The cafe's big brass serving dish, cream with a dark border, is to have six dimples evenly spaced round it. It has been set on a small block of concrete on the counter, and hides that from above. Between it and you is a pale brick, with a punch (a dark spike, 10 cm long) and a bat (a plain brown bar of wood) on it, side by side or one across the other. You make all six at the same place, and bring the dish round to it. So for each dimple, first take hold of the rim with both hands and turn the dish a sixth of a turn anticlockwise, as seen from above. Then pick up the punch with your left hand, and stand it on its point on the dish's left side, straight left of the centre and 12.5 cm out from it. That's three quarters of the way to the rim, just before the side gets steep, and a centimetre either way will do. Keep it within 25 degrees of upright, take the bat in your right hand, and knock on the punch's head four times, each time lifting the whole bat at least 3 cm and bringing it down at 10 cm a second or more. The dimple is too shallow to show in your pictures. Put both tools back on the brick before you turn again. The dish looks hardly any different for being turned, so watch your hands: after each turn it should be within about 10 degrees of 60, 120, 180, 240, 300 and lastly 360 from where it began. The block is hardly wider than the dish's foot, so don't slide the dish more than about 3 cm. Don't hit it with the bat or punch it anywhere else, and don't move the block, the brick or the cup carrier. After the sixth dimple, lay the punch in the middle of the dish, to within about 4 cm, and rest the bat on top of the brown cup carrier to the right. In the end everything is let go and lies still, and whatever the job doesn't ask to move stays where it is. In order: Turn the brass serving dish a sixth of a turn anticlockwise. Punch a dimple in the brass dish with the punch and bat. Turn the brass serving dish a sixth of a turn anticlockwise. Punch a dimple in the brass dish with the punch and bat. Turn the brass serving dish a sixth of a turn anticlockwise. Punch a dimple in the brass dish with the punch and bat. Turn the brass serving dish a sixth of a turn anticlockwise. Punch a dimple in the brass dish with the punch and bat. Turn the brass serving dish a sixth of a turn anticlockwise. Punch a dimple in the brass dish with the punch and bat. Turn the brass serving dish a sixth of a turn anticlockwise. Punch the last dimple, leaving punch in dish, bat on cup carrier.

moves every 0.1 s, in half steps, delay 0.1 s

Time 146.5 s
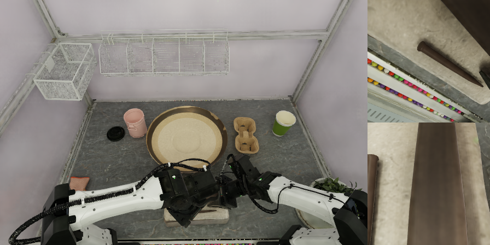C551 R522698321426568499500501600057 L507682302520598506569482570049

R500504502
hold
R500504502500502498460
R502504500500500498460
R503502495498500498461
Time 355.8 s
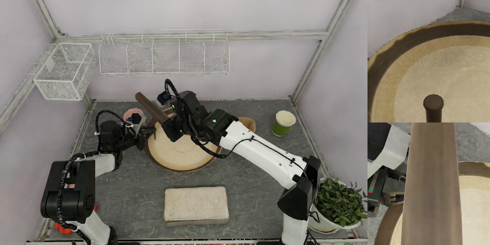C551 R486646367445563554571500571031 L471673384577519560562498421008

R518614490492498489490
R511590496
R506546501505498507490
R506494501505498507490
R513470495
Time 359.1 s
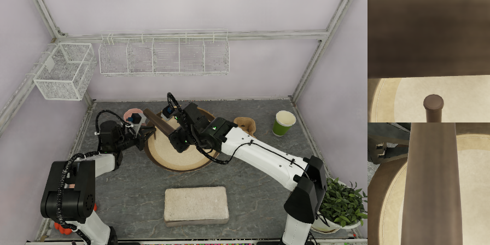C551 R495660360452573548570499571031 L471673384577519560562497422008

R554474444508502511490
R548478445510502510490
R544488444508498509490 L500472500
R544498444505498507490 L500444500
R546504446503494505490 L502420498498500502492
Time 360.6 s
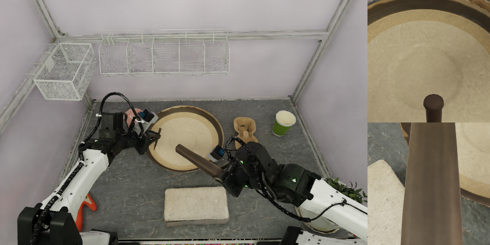C551 R528661326441570541556499583031 L478661364570553548558495419008

R551558437490480492490 L527486431498508529492
R540576447490480490490 L525490434498506529492
R532588457490480490490 L528492435497506527492
R514596469490480490490 L527492440497504527492
R504598481493480493490 L527492442497502525492
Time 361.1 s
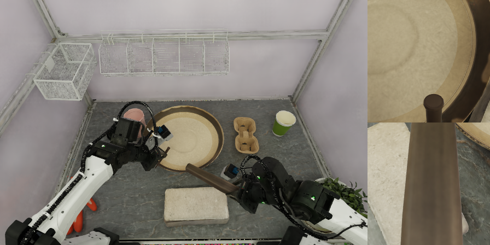C551 R539674315441574532548499588031 L485667345558575534551499414008

R494592489496484499490 L527492444496500523492
R487584496501490504490 L526492446496500521492
R484572499502492508490 L528492447496498521492
R480566504504494507490 L528492447496496521492
R481550506504496509490 L532498447494496522492
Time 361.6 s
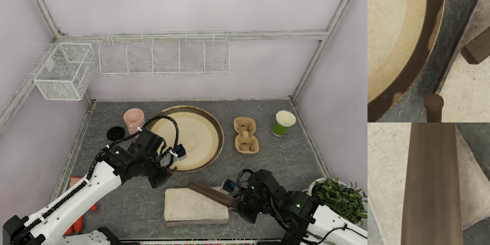C551 R541691313443578527543501590031 L489671331543587524546502411008

R481540506504496507490 L533506449490496522492
R485522505502496508490 L533514451488494523492
R485510505501496506490 L535516450488494521492
R488504502499496506490 L529530464488494521492
R489506498 L524542477488494521492
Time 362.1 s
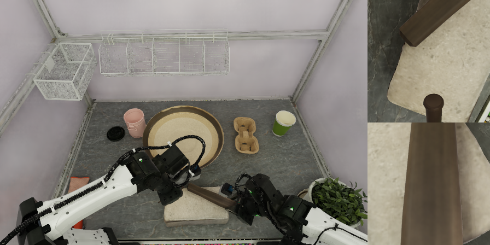C551 R539697314441575529543499590031 L494678315523597512540502409008

R493508495 L517554495488492521492
R493510495 L517552503489494516492
R495510495 L517540505492494512492
R497506496 L515532505493496507492
L515528505495496505492
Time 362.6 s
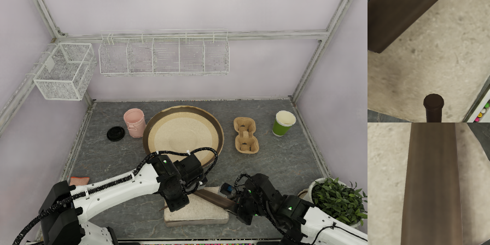C551 R538698314440575527542501591031 L494688314507600504542501409008

L517526505495498505492
L517524505496498503492
L517518505498496502492
L517514505498496500492
L517514505498498500492
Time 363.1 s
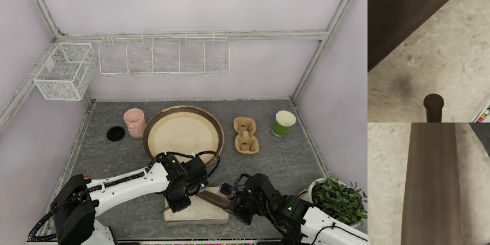C551 R538698314439575527541501591031 L494694314500600500542500409008

L519516504498498500492
L519514504498498500492
L520508506
L522502506501498496492
L522496506503498493492
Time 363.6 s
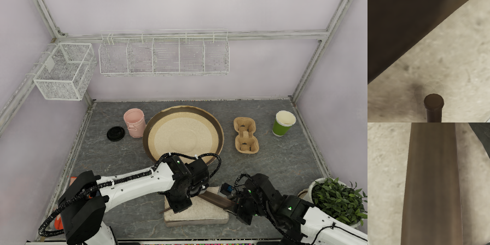C551 R538698314439575527541501591031 L494697314495600497542499409008

L522496506502498491492
L522494506502498491492
L522494506503498493492
L519494504503498493492
L515496505
L509498502
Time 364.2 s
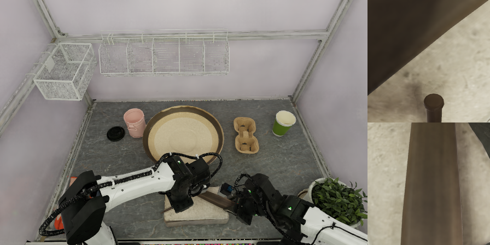C551 R538698314439575527541501591031 L495697314498600499542500409008

hold
hold
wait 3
R502504500 L498512500
R502506500 L500524500
R500504500 L498524498
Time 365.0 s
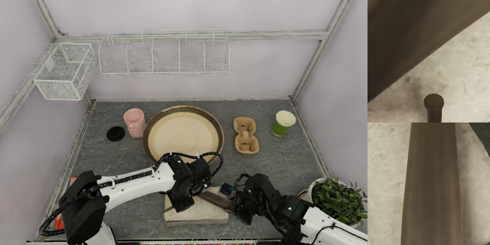C551 R538698314439575526541502591031 L497697315499600499543500410008

L493522497
R496498503502500500525 L491516496498500502520
R496498503502500500525 L491512496498500502520
R498498502502502500523 L489512494496500503516
L489512494
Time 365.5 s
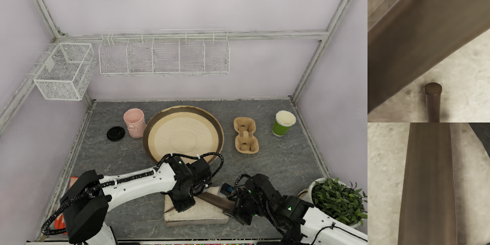C551 R538698314438574527541501591055 L497698315500600500543500410027

R504504499 L489510494
R504504497 L493506495
R504476497 L497476496
R504448497 L500446498
R502434502495514505500 L503420504500494492500
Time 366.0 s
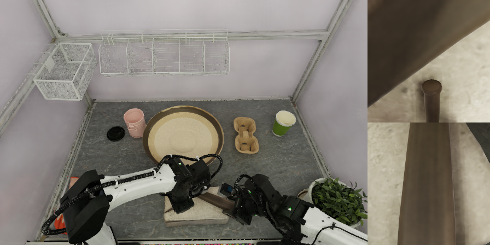C551 R538697314439574528542500591055 L496699314498600499543500410027

R502436502490528512500 L501402506499490486500
R509460506485540515483 L485404515498484480511
R511472514479548516483 L469408527498480478511
R510474531479554518491 L457424539497480476506
R506470542482554522500 L454438546499482476500
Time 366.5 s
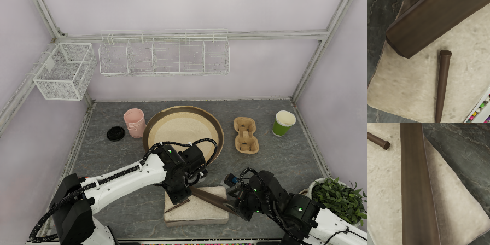C551 R537686316438569537556507583039 L494686319506600498551495414037

R504472548484556524500 L455450552499484474500
R499472555487556527500 L458458553500488471500
R496472562489558529500 L460462555500490469500
R495470564492558530500 L462464556502490469500
R495470566494558532500 L465464558504492469500
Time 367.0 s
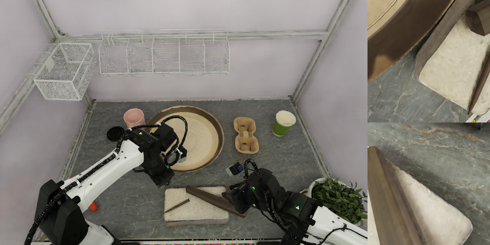C551 R538684323443567548577522560039 L482681330519598497564485424037

R495470568495558534500 L467464560506492468500
R495468568495558534500 L468462564507492466500
R497470568495558534500 L471460569509490465500
R497466568496558533500 L471464571508490468500
R498464570497560535500 L471466571508492468500
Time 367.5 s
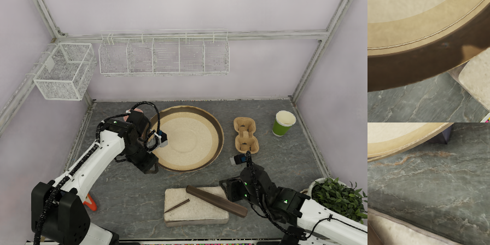C551 R537685333454564561588537528039 L471677343535594500571474435037

R498466570496560533500 L469468571506492468500
R500468569496560533500 L467466570506490468500
R502470569496560533500 L469466569506490468500
R503472567498560533500 L469466567506490468500
R505472566498560531500 L473470569506490468500
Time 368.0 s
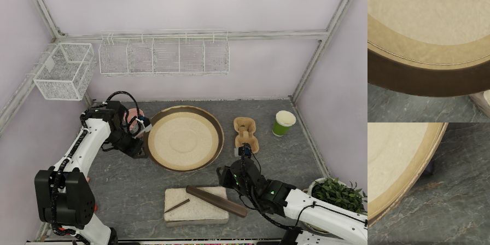C551 R536684343466562571586551496039 L461675357548587506574463443037

R507474566496560531500 L476472572506488468500
R507474566496560531500 L484476575506488468500
R509478564496560529500 L489478580506486468500
R513484546498546521500 L498484584506486468500
R516488529500532512500 L504486589505484466500
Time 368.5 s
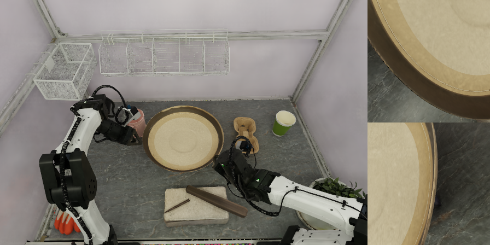C551 R534681352478561576573562471039 L455676369558581510573453451037

R519494515501520506500 L510490592505482466500
R518496511500514502500 L515492593508480468500
R516496509502510498500 L516490589508480470500
R514496509502508498500 L516486582509482472500
R512496508501506496500 L513482575509484474500
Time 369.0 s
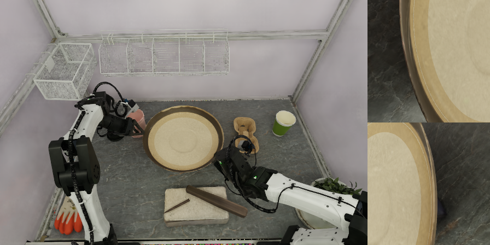C551 R535680354481560578567566465039 L456680384568572516571442461037

R507498505 L511476555510490480500
R504502501 L509476547511492482500
R504506499 L509474543511494484500
R502506498 L509476543509494484500
L508478541509494484500
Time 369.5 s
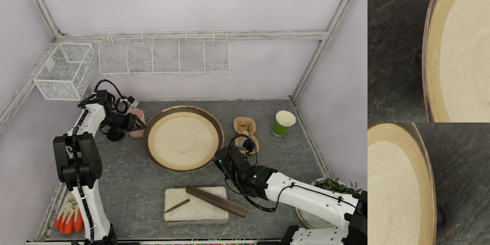C551 R536680355484560579566565464039 L457682392572566522569436466037

L509478537509496486500
L509478535509496486500
L507478535509496486500
L509478533510498488500
L507476527510500490500
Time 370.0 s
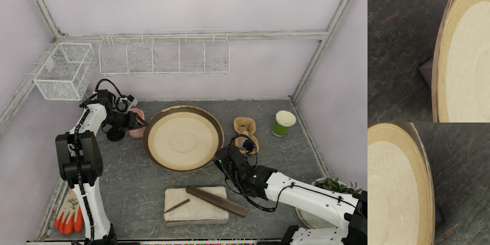C551 R536680355484560579567565464039 L457683396573564524568434469037

L507472523511500492500
L508472519511502492500
L507472517511502492500
L507472517511502492500
L507474515511502492500
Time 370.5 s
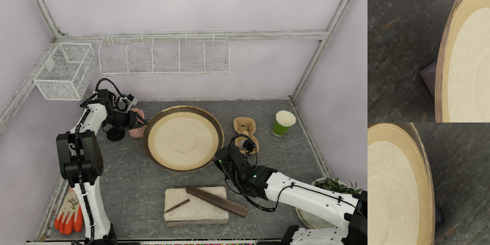C551 R536680355484560579567565464039 L457683397573563525568433470037

L507478513509502494500
L504486507505502495500
L503492504
hold
hold
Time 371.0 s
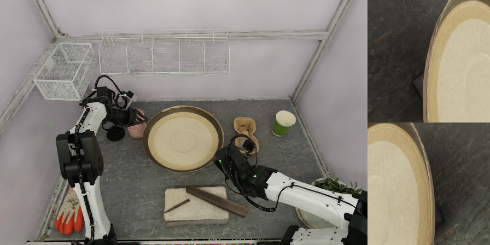C551 R536680355484560579567565464039 L458679399576559527565432466037

hold
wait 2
R496514519 L513518504
R489528539500498500500 L528534507500496502500
R485536550 L537542511
R478528551503494505500 L543546510
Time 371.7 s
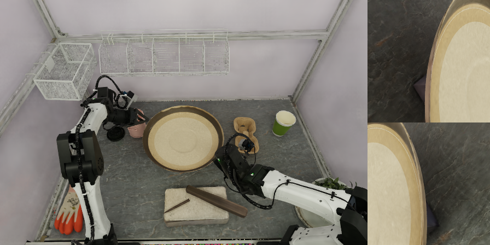C551 R537686359488563577569561461039 L461683399576559527565431468037

R474510544506492509500 L534528516
R475500538506492511500 L522526518503496505500
R479492527506494509500 L509528513499494506500
R481486518506496509500 L501528506497494507500
R482482512506496509462 L498524500497496507462
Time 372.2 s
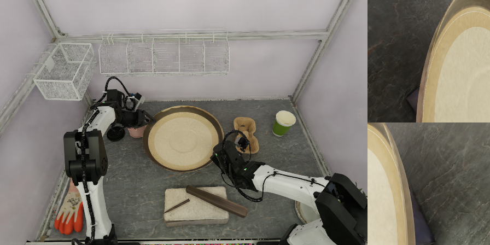C551 R536690364486563577569562462039 L466685402577557528564431466037

R484480511506496509462 L498520498497496507462
R495492505500498502482 L498520498497496507483
R504504497499498494500 L501516496497496505500
R503504495499498494500 L499516496497498505500
R503504495499498494500 L499514496497498507500
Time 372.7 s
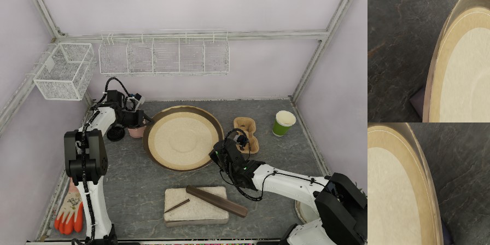C551 R533687366482559579565568464003 L466685402577557529564431466002

R505480497499498494498 L501490496495498507498
R505456497499498494498 L500466498495498507498
R508452509499488494498 L493462485495488507498
R515450522501480494498 L487456476499478506498
R515456542507464495498 L480456461504464507498
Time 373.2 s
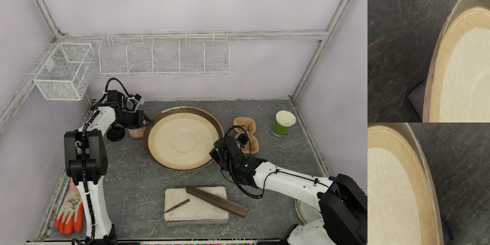C551 R534686366481562576566566463003 L466686401577558528564429470002

R513460556509452496498 L471454449506454509498
R505462566512446498498 L471454447508448509498
R499464576514442497498 L472454451512444508498
R490464582516442499498 L473456456514444507498
R484464585519440502498 L476456460516444509498
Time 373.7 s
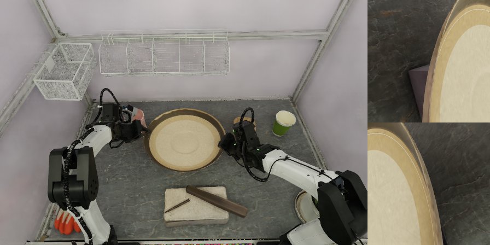C551 R539685376458566562574564481003 L462685386563562547571430496002

R478464584519442504498 L482458461516444511498
R474462583519442504498 L484460460516444511498
R467460582520442506498 L488462460516442511498
R463460581520444506498 L488462460516442511498
R456458578518444509498 L492464461517442513498
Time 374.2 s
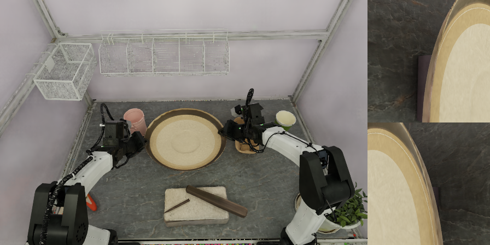C551 R538686390438566543575566507003 L463684373542564564569431522002

R454456575518446509498 L494466462515444513498
R460456553518460509498 L492468479515458513498
R463456540516466509498 L491470484515464511498
R464454534516470507498 L493470485515468511498
R465454529516476507498 L488470492515474511498
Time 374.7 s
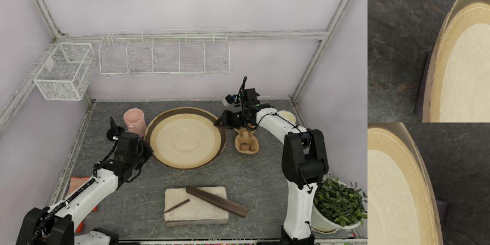C551 R534687400428564526570567526003 L466683365524564573563433538002

R469464518516484507498 L482478500513482512498
R475470509514492507498 L479486508513490512498
R477478509514494507498 L477492509513492512498
R477484507514494507498 L478496511513492512498
R477490507512494508498 L478500511511492512498
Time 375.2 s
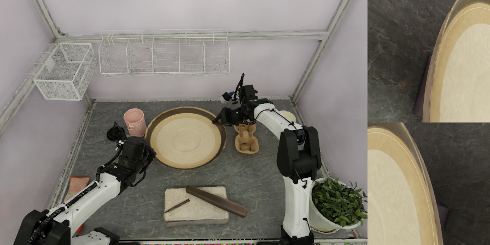C551 R533687402427564524568567530003 L467684364520563575562432540002

R477496507512494508498 L478504511511492512498
R477502507511496506498 L476508511509492513498
R476508505509496506498 L476512511507494513498
R476506505507496505540 L478510511504494511540
R476504503507496505540 L477510509504494511540
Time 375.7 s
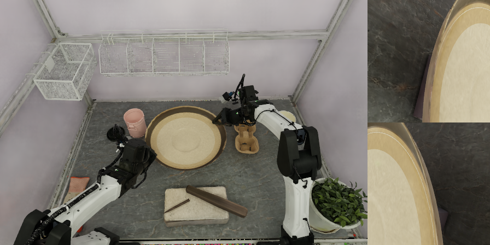C551 R533687403426562525567567533015 L467685364519561577562432539014

R476500503505498505535 L479506508504494509535
R480498504504498507509 L484488511507496507510
R482496504502500508505 L487482515509496504505
R482494504502500508500 L489482515509498504500
R484496501502500508500 L490482512509498502500
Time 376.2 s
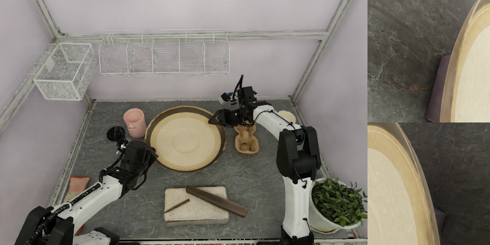C551 R532688403426562525567565535050 L465688363516563576564435541049

R488496500499500506500 L494484509507498503500
R492494500497500507500 L497488507
R494492499 L501490504
R496494499 L503490504
R498496500 L503492504
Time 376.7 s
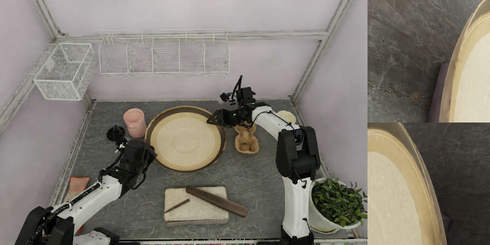C551 R531688403425560526565567535050 L464687364514562577565435540049

L503492504
L503492504
L502492502
L502494502
hold
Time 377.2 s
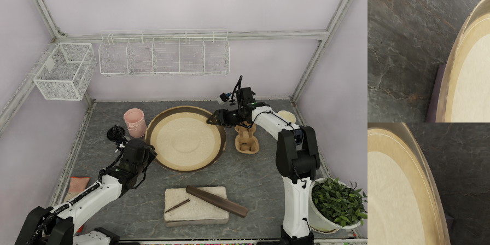C551 R530688403424560525565568535050 L464686365514561578565435539049

R502496502
R502496502
hold
hold
hold
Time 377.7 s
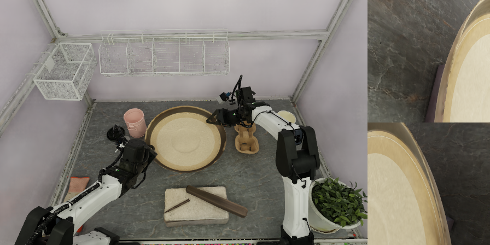C551 R530687403424560525565568535050 L464686365514561578565435539049

hold
hold
hold
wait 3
R525486495 L500482480
R547474491 L498464460
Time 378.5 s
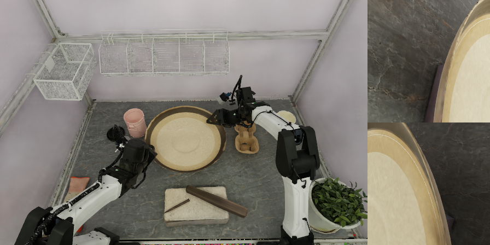C551 R530688403424560525565568535050 L464686365514561578565435539049

R565464481506498499500 L499456445498506502500
R575450475512496498500 L502464440496514509500
R569438456520492498507 L505490442490524520500
R559436439526486497507 L511508443485536529500
R551446427528484496500 L520516445484544534500
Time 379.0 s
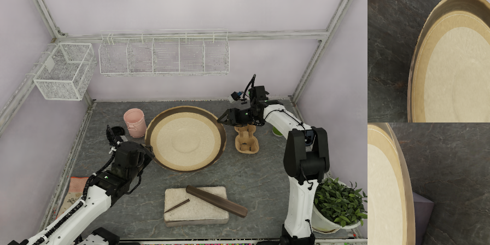C551 R545684400425560528566565537056 L465674356520558579569435530049

R546456425527484495500 L528514445485550536500
R539466421527484495500 L532514445487554535477
R537468419527484495500 L534514444487554535477
R530472414529484494500 L534518444489554535487
R522474414530484496500 L536518446488554533500
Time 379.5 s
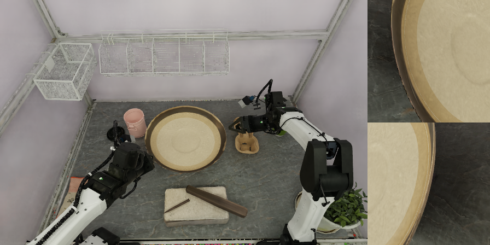C551 R554679386425559530565556551056 L470673348530565569586450510027

R509480411532484496500 L536520446488554533500
R499484414534484495500 L534518446490554533500
R490488418534484495500 L534520446491554535500
R482490422534486495500 L532526447489552535500
R477494425534486495500 L533530449487552535500
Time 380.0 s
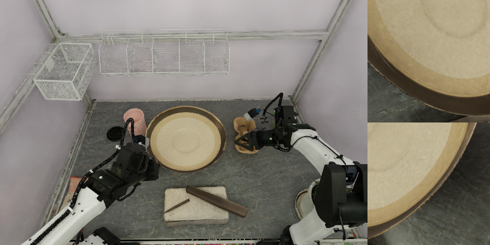C551 R555678368425557532562545564056 L478672340538572558592465482027

R471498424534486495500 L531530449487552535500
R469500427534486495500 L528532447489552535500
R471502428533488493500 L528530445489552535500
R474504430533490493500 L526532446489552537500
R476506431533492491500 L526532448489550537500
